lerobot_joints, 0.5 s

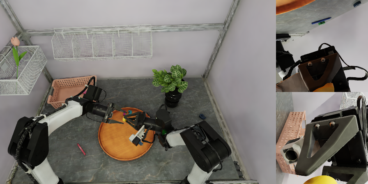R joints 28 96 31 63 -46 -96, 295 -11 178, 28 96 -3, -7 5 100, 34. L joints -23 102 72 -30 62 -97, 304 11 178, -14 -90 -41, 87 -31 39, 52. Camera -121 -68 876, 64 0 -76, -2 -100 -2
{"right_j1.pos": 28.2, "right_j2.pos": 96.2, "right_j3.pos": 31.0, "right_j4.pos": 63.3, "right_j5.pos": -45.6, "right_j6.pos": -96.2, "right_grip.pos": 36, "left_j1.pos": -23.5, "left_j2.pos": 102.1, "left_j3.pos": 72.3, "left_j4.pos": -30.3, "left_j5.pos": 62.0, "left_j6.pos": -97.2, "left_grip.pos": 55}

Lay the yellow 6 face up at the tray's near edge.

{"right_j1.pos": 28.2, "right_j2.pos": 96.2, "right_j3.pos": 31.0, "right_j4.pos": 63.3, "right_j5.pos": -45.6, "right_j6.pos": -96.2, "right_grip.pos": 32, "left_j1.pos": -23.8, "left_j2.pos": 102.1, "left_j3.pos": 71.8, "left_j4.pos": -29.4, "left_j5.pos": 61.3, "left_j6.pos": -97.4, "left_grip.pos": 55}
